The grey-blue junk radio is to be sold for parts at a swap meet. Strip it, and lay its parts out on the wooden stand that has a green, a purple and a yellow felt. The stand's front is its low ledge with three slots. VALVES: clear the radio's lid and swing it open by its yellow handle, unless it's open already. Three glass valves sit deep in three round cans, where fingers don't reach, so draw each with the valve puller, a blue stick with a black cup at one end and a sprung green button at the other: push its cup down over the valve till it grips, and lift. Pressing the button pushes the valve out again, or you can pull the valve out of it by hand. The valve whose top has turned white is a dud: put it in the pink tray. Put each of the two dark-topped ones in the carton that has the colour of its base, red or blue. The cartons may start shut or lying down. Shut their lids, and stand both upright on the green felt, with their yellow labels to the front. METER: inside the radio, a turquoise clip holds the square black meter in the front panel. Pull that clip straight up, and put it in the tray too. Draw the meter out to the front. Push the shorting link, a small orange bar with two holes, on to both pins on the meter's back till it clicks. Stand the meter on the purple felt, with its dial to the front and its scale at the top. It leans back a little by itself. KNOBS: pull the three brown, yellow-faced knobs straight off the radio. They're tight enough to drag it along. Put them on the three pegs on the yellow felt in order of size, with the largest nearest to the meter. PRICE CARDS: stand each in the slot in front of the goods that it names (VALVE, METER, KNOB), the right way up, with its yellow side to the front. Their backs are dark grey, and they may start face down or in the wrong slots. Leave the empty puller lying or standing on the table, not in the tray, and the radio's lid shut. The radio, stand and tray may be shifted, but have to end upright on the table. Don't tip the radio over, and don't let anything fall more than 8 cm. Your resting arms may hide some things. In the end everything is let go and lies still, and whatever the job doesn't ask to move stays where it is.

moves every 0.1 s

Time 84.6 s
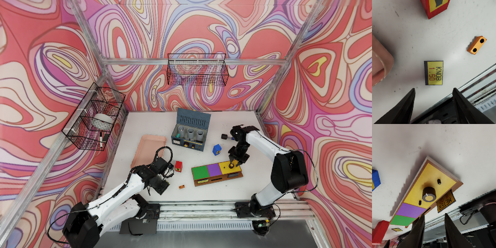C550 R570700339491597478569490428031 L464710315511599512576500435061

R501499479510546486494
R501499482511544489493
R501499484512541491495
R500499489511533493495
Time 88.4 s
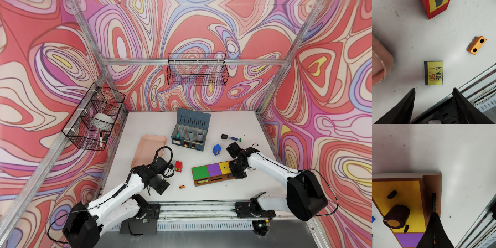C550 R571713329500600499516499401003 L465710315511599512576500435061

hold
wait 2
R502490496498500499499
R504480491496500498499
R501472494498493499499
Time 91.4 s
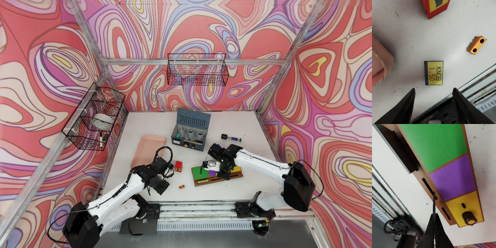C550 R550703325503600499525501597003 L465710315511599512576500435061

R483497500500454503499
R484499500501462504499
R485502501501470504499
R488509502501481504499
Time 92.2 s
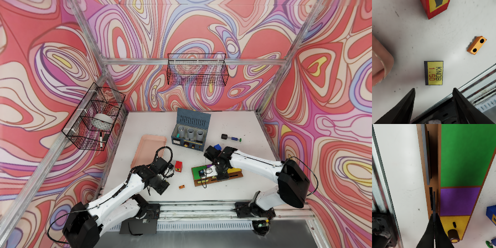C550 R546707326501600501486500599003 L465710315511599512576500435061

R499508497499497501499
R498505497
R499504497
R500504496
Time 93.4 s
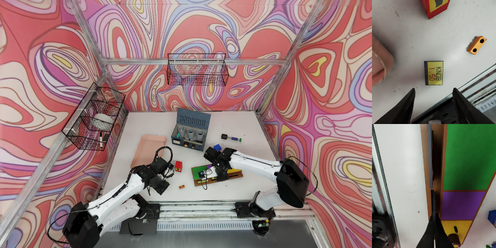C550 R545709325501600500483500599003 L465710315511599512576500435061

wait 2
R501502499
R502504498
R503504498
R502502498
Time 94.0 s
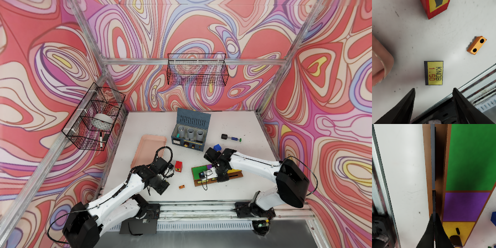C550 R546710324501600499483501599003 L465710315511599512576500435061

hold
hold
hold
R500501500
R501502499500501499499
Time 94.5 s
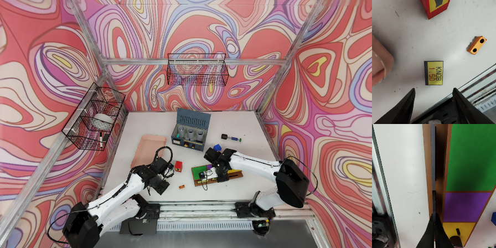C550 R546710324501600499483501599003 L465710315511599512576500435061

R501503499499501498499
R501504499
R502505499498501498499
R502505499498501497499
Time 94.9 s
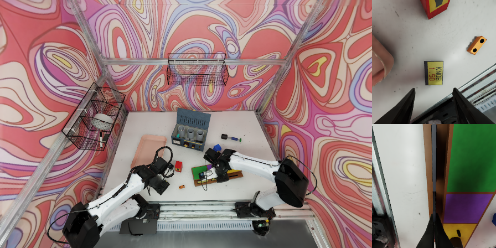C550 R546711324501600499483501599003 L465710315511599512576500435061

R502506499499501498499
R501507500500501500499
R501507500
R501507500
R501506499
R500504499
hold
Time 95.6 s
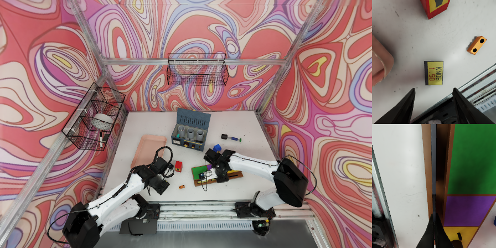C550 R546713324501600500483501599003 L465710315511599512576500435061

hold
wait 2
L503504504501500499500
L506508508503500498500
L506513509503500498500
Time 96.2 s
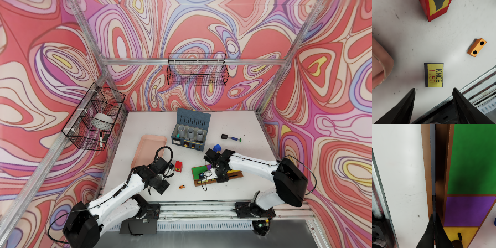C550 R546713324501600500483501599003 L465711316512598514576500435061

L506516508
L505517507
L505518506
L503517504501500499500
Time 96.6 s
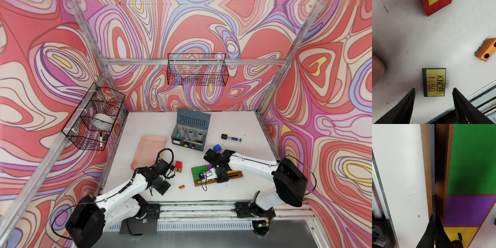C550 R546713324501600500484501599003 L466718316511599513576500435061

L501515501500500500500
L501509501
L501504502
L502501502
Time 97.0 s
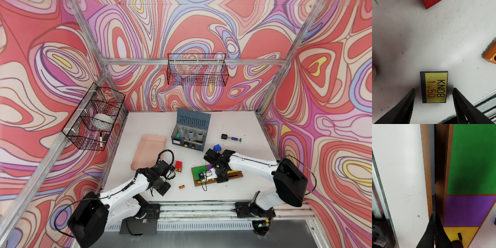C550 R546713324501600500484501599003 L466720316511599512576500435061

L501501502
hold
hold
hold
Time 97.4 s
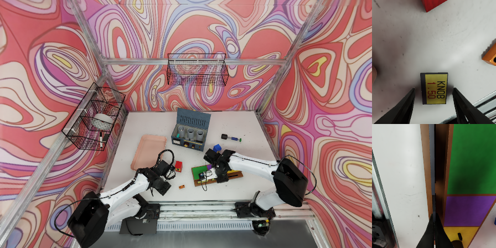C550 R546713324501600500484501599003 L466720316511599513576500435061

hold
hold
hold
R500500500 L500500500500500500467
L500500500500500500467
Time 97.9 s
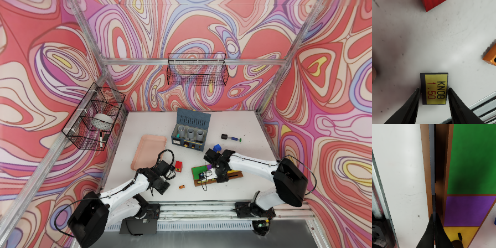C550 R546713324501600500484501599003 L466721316511599513576500435044

R502500499499499500516 L500500500500500500483
R503500497499499499516 L500500500500500500487
R505489497499499498512 L497490497499497501487
R505477500 L494480494498493503487
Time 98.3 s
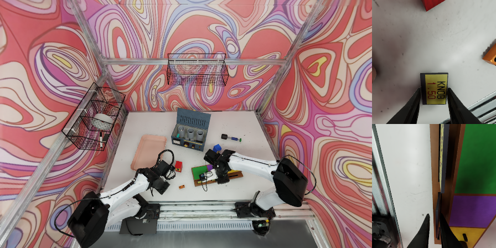C550 R547712322503600495484505599017 L465720316511599512577500436042

R500469509502511501505 L502466501503484501490
R497464514504522503500 L513454512510475498490
R496468521504536505509 L523452517516469495490
R497473525504545506507 L526455518518463494490
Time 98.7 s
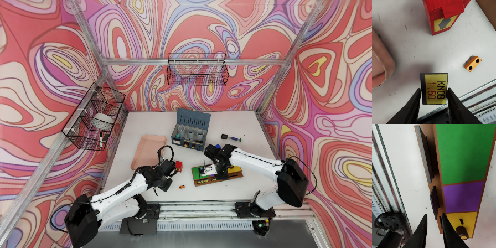C550 R546704324500600493505507600026 L471708319511597524586503449042

R498476526503549506511 L532458521519459489490
R497478526502551506508 L538458525521456485490
R496478526502551506512 L546461530522456479490
R496478527501551506508 L553462534524456473490
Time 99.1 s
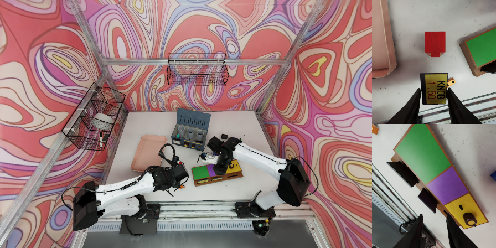C550 R545698330493600493552510585040 L484700323509590543598500480042

R497479527500551506511 L558466537524458468490
R497480527499551506508 L562468538524460465490
R497481528498551506511 L564471539523462461490
R497481528497551506508 L567473539522464458490
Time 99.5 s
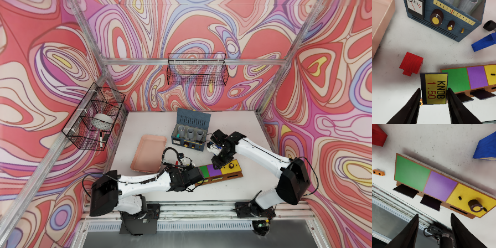C550 R545693335486599493586516549054 L502696332512577563596475512042

R496480529497551506511 L568477539520467456490
R497480529497551506508 L570479539519469455490
R497479529497550506511 L567484537517473456490
R498479530496550506508 L565488535516476458490
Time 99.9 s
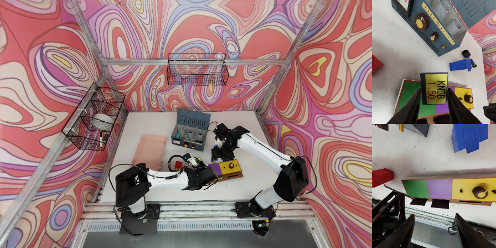C550 R544688341478597494598522500069 L521699342516562577576443531042

R498480530496547506511 L555491530513481464490
R498481529496545506507 L548491525511484469490
R497485527498538506508 L535489519509488477490
R497489526500532506505 L526488515508490484490
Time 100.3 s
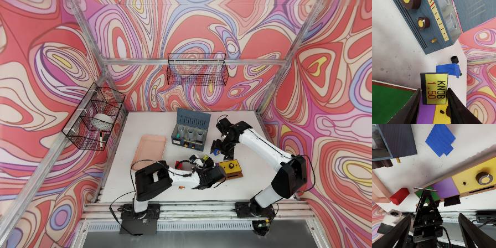C550 R543684346472596495588523459080 L533702349518553583557426535042

R495498522503521504500 L516486509507493489490
R494504521505512503500 L510486506506495492490
R495504520507506502500 L506486504505496494490
R497503518507503501500 L506488503504497495490
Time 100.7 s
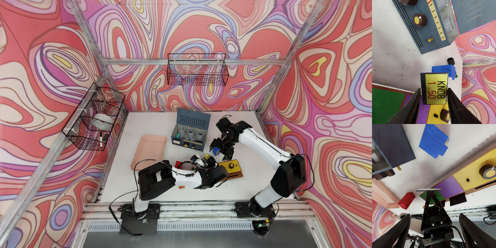C550 R542685348470595496581523446081 L535702350518550585552422535042

R499502516508502501500 L505489502503497496490
R500501515508501500500 L506489502503498496490
R500500515508501500500 L505491501503498497490
R500499514508500500500 L504494500
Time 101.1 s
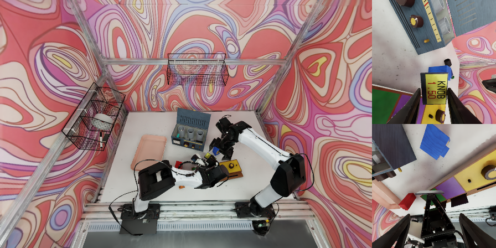C550 R542685348470595496581524446081 L536699351518548586549420534042

R501499513507500500500 L502498500
R502499510506500500500
R502499506504500499500
R502498504
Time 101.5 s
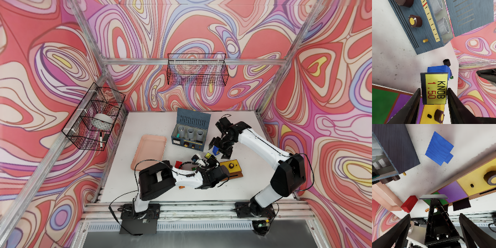C550 R542686351470595501580526447081 L536699351517547587549419533042

R501497502
R501497500
R500497500
R500497500
